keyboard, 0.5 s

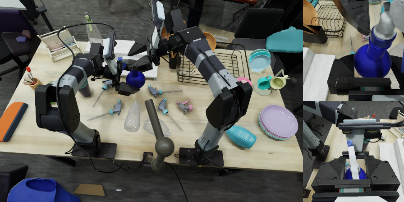R -76 507 470, -92 38 -7, -7 0 100, 51. L -52 640 471, 92 40 2, 0 4 -100, 84. Camera 849, 1 87 49, 100 -1 0

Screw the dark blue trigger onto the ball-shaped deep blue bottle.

R> a1 L> r1 x39
